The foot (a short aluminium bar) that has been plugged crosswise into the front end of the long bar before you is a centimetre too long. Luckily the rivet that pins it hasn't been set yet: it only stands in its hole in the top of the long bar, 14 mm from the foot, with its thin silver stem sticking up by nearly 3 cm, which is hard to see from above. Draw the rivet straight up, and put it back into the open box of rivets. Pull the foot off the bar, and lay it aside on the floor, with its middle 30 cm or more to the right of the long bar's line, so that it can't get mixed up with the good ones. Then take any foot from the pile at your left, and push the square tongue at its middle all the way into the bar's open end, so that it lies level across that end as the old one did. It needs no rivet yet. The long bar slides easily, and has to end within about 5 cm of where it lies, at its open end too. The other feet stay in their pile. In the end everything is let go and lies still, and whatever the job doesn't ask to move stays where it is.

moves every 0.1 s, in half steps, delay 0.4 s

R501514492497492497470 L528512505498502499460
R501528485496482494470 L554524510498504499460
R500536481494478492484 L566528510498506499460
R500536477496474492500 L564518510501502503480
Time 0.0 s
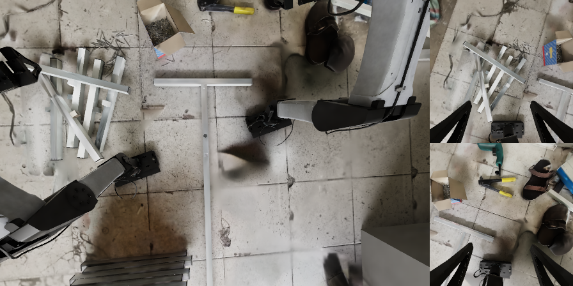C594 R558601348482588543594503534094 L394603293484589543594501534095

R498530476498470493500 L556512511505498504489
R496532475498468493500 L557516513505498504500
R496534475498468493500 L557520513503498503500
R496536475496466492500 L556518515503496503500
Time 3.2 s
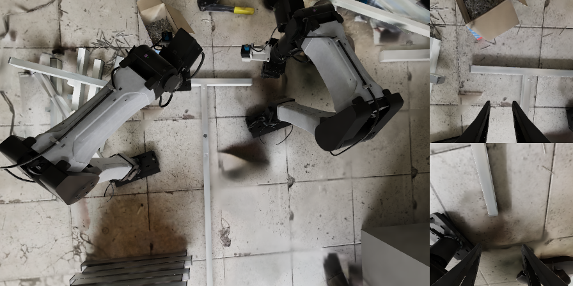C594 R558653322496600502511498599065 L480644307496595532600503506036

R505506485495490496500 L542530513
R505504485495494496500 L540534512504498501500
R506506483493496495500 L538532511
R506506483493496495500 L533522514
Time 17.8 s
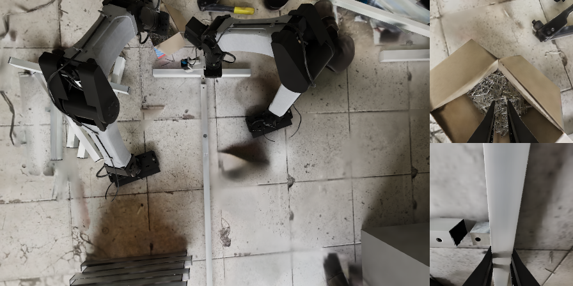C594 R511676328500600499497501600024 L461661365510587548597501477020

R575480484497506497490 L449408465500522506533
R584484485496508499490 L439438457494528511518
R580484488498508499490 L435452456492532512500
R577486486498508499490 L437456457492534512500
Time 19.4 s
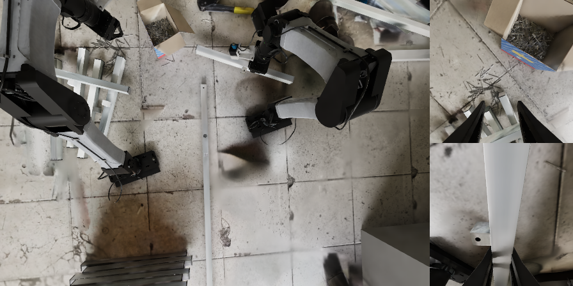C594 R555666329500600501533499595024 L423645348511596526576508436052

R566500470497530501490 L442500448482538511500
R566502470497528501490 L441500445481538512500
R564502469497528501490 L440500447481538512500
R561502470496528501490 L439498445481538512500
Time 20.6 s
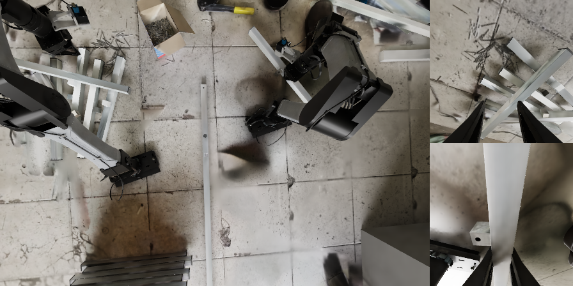C594 R590666321500600499579501562024 L392646332503600507538505408052

R499540497 L443498446480534510500
R497526501 L460496456482528509500
R497514501 L471502462483524507500
R494508498 L480508467485522505500
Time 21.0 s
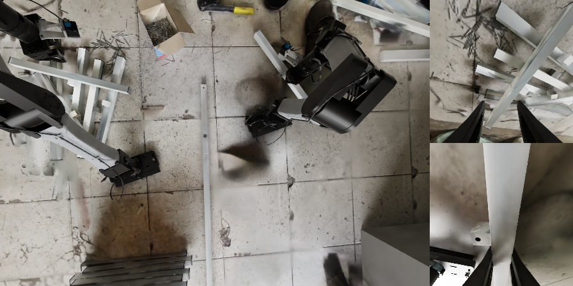C594 R593673320499600497580503559024 L381647326497600501523502403052

R492506493 L481514468486518504500
R491506490 L481516468487514502500
R491506490 L486506474489510502500
R491506490 L495506479491508501500
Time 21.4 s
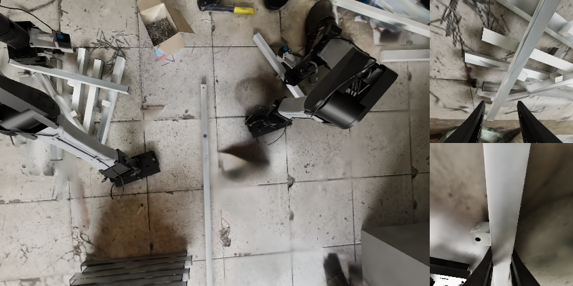C594 R594675321500600499580501560024 L374648322492600497511498401052

R493504491 L501512479490506499500
R493502491 L503516478490504499500
R494500492 L503514480492504499500
R496500492 L502514482492502499500
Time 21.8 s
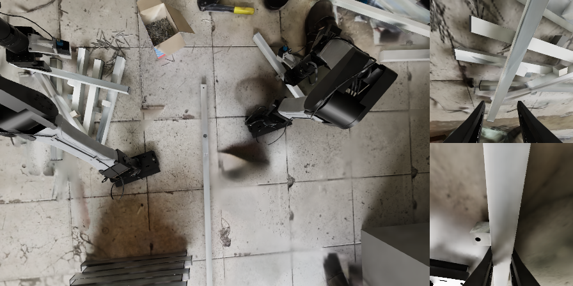C594 R593676321500600499580500560024 L371650320490599496506496400052

R498498493 L502506482494502500500
R498498495 L501498484494502500500
R498498495 L504494482494502500500
L505492480494500500500
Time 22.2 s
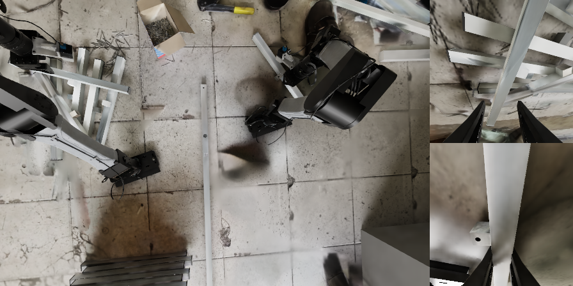C594 R593676321499600500580501560024 L371654320490599494505495400052

L507492481492500497500
L507492479492500497500
L507490481492500497500
L505490485
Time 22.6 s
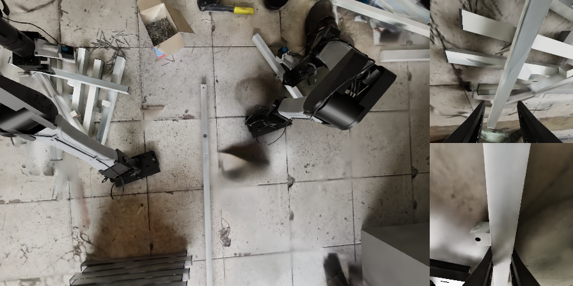C594 R592676320499600499580502560024 L370655320489599495504495400052

L503490491
L501490496
L499490502
L499492504
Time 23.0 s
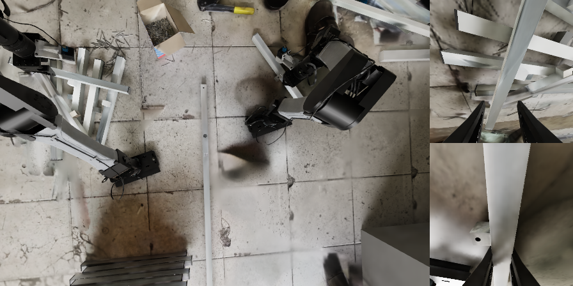C594 R592676320498600499580502560024 L371655318491599492504492400052

L498494506
L499496504
L499496504
hold
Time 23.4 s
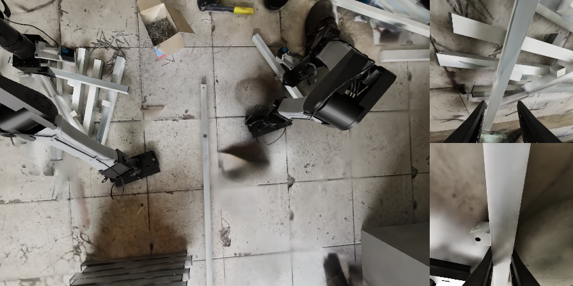C594 R592676320498600499580502560024 L372654317491599490504491401052

hold
hold
R502500501501502498526 L500510500
R502500501501502498526 L500520500504500501500
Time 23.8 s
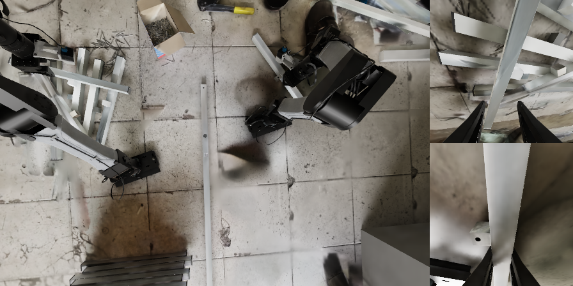C594 R592676320498600499580502560024 L371654317491599491504491400052

R502500501501502498523 L498534499
R501500504 L499542497504502499500
R500500506 L497530503506502502500
R500500506 L496526505508502503500
R500502506 L497522508508500501500
R500502506 L498522506508500501500
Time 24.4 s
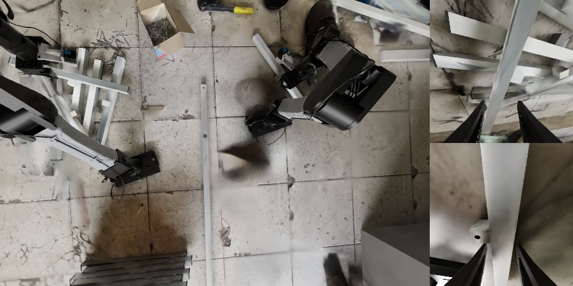C594 R593676319500600497581502559049 L372658316491599490504491401052

R499502504 L499520504506500500500
R499500504 L501520503
L502518505506502500500
L503520503506502500500
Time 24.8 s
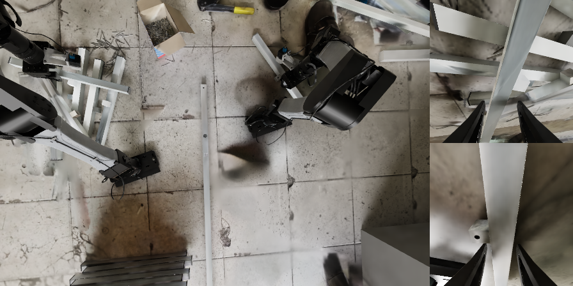C594 R593676319500600498581501559049 L371662316490599492504492400052

L504518501
L503510503
L502504505
L503502503
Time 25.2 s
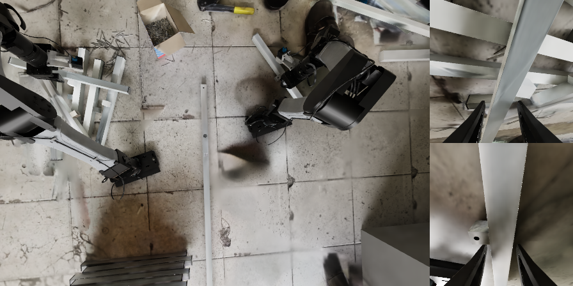C594 R593676320500600498581501559049 L371665316490599493503493400052

L504502501
L504502501
L504502499
L504502501
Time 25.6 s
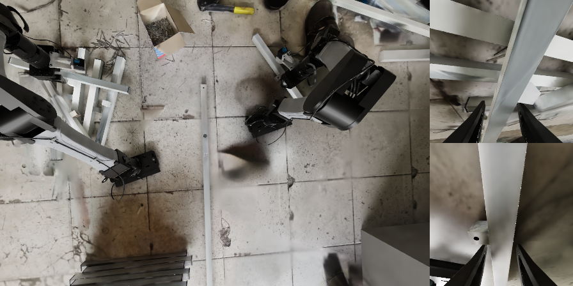C594 R593676320500600498581501559049 L371666317489599494503494400052

hold
hold
hold
hold
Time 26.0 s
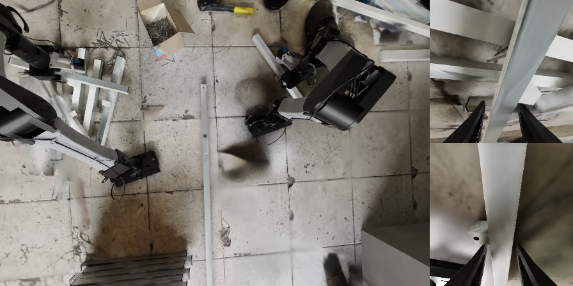C594 R593676320500600498581501559049 L371666317489599495503495400052

hold
R500472500 L501500498498498499482
R500444500 L501500498498500499482
R485422501502502501510 L501500498498500499486
R468418495501506504510 L501500498498500499495
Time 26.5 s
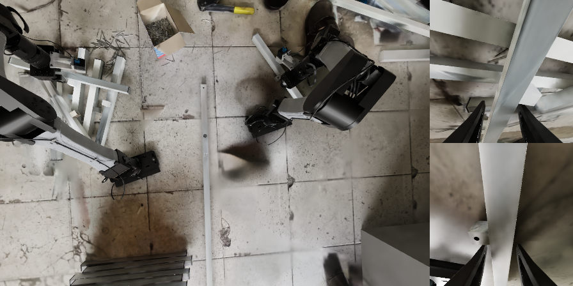C594 R593676320500600498581501559049 L371666317490599495503496400052

R461442484495506507506
R447466475491512507500
R438480476493516508500
R428486481495518507500 L500500500500498500493
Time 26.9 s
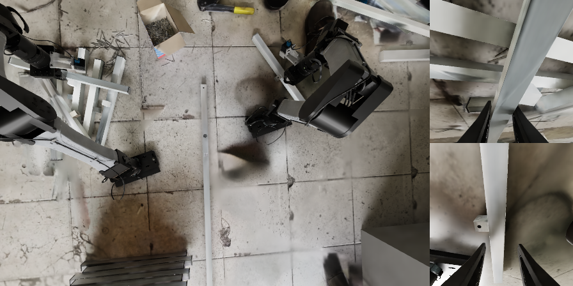C594 R592666323502600504580496559058 L371666317490599495503496400032

R429490486498522506500 L500500500500498500493
R422498486498526506500 L499500502500498500471
R421502485498530506500 L497500501502498501475
R426506483498532506500 L497500503502498501477
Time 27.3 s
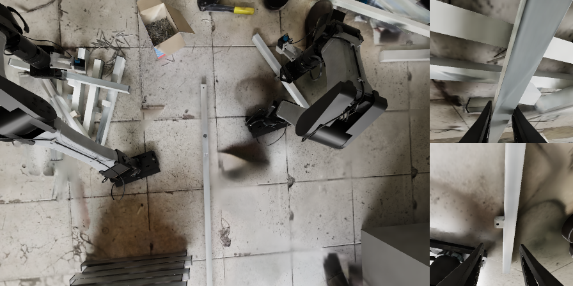C594 R583660322499600504582498558059 L371666316490599495503495400029

R444506485499530504500 L497500503502500501477
R457506489499530504500 L501486503503500497477
R467506493499526502500 L503474503504500495490
R472506495499522502500 L503466503505500493490
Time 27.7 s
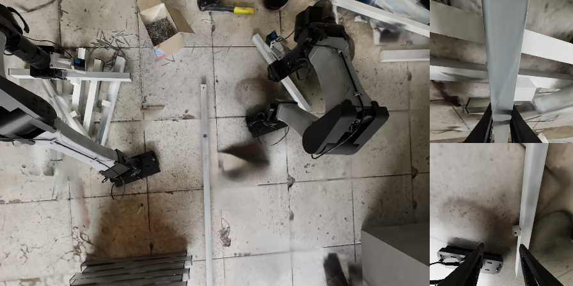C594 R569659321497600507584499553059 L371666316490599494503495400024

R477506498500518500500 L506466500505500493490
R485506499501514498500 L510474497502502494490
R487506502501512498500 L512478496503502492490
R490506503503510499500 L513476498506502489490
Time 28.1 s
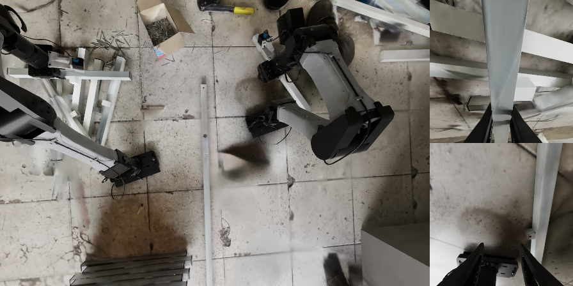C594 R561658320495600507589501546059 L371664317491600496504496400024

R490506505503510499500 L515472501508502488490
R490506505503510497500 L515470501510502489490
R490506505503508497500 L513470500510504489490
R496506505501506496500 L510472501509504493490
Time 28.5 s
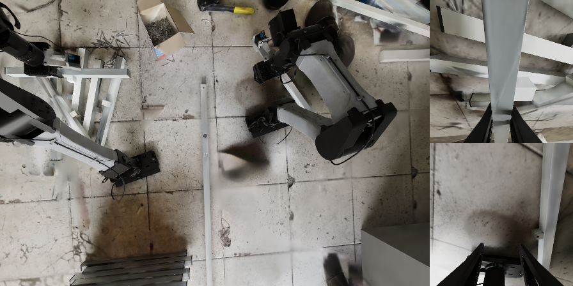C594 R558658319495600507591502542059 L372662317495600496504497400024

R504506508501506496500 L508476503508504494490
R506506508501504496500 L506480502505506498490
R506506506 L504482501505506498490
R506506506 L502484501504506499490
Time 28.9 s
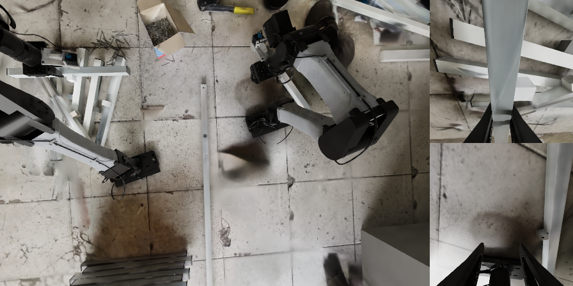C594 R555658318494600507592503540059 L373660317500600499505499400024

R506506506 L499488502504506499490
R506506506 L500496500
R507506505
R506504502
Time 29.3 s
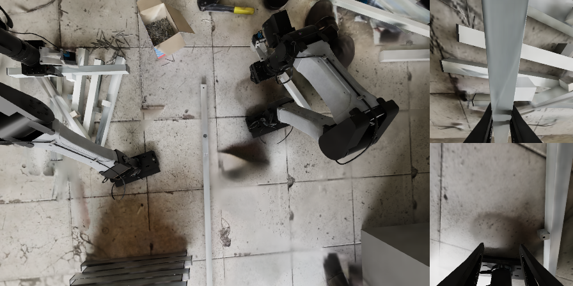C594 R555658318494600508592503539059 L374658317500600500506500400024

R504502499
hold
hold
hold
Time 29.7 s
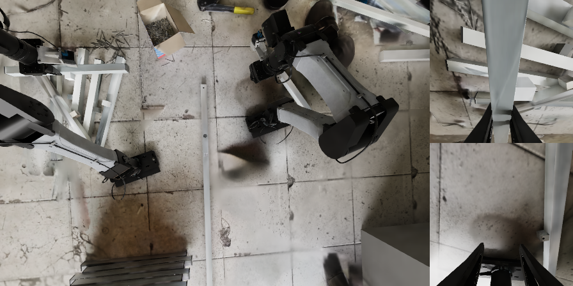C594 R555659319495600508592502538059 L374657317500600501505501400024

hold
hold
hold
hold
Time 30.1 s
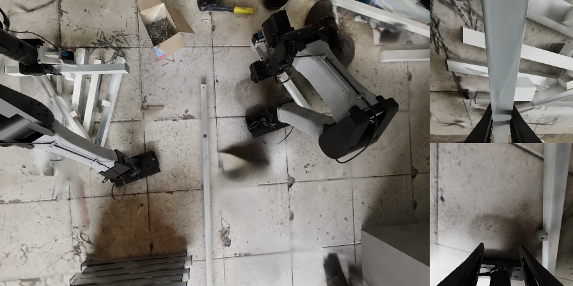C594 R556659319495600508592501538059 L374657317500600501505501400024

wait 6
R474502484508504503500 L530504500500500500490
R450504468514510503500 L559506500
R441502463518514504500 L575506498
R440498464521524507500 L589498506
R439500468523532508500 L592494511505496504490
R433502466525534509500 L593498507503494503490
R450500478523534508500 L570500505503492503490
R451498483525538509500 L570502505503492503490
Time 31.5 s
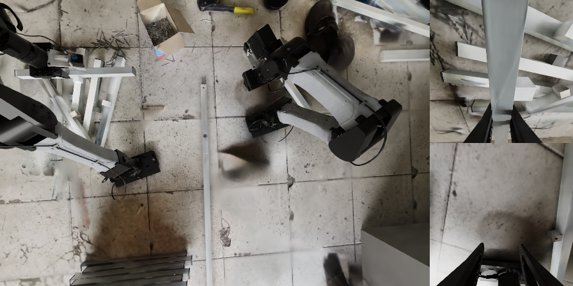C594 R547660312494599514591500541059 L383659316501600499503499400024

R445498481525538509500 L573504502503492503490
R431500472528534510500 L585504500501492503490
R441494486525534513500 L573502502503494503490
R432486487528534518500 L573502504503494503490
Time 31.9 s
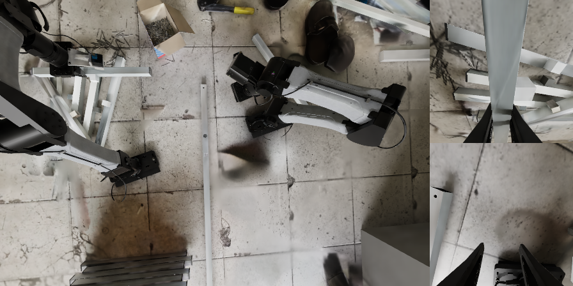C594 R538661305493597523594498535059 L396659317501600500503500400024

R425478484529534521500 L574504500503492503490
R414482472531530519500 L585504500503492503490
R430484482526528517500 L572502500503494503490
R432486483526528517500 L571502502503492503490
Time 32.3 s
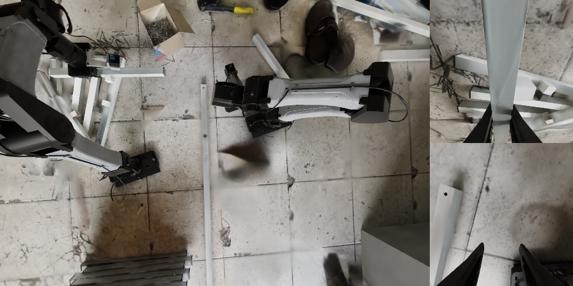C594 R530664298497594533596494527059 L409659317501600500503500400024

R429484478528526518500 L572504500503490503490
R420486468531524515500 L583506499501492503490
R441488475525520513500 L571504497501494503490
R454496486524520510500 L570504499503492503490
